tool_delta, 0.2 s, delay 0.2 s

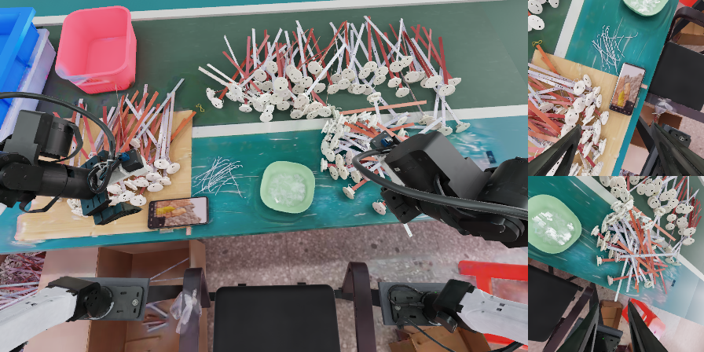R 257 487 176, 6 88 47, 80 -32 50, 35. L -294 545 186, 39 90 18, 40 1 -92, 91. Camera 708, 0 93 37, 100 0 0

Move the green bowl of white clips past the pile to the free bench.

R519440514490500478499 L511483442504512489501
